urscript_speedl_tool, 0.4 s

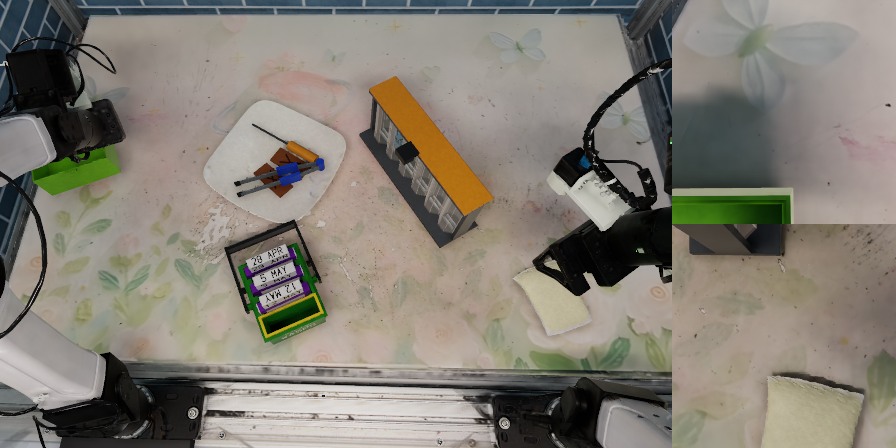R 292 564 196, -26 93 26, 84 8 54, 91. L -422 638 443, -25 78 57, 93 3 36, 34. Camera 709, -2 93 38, 100 3 0

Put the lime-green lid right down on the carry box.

speedl(in_tool([-0.085, 0.048, -0.001, -0.02, -0.38, 0.19]), a=5) # right
rq_move(0) # right
speedl(in_tool([-0.021, -0.001, 0.015, 0.01, -0.03, 0.01]), a=5) # left
rq_move(160) # left
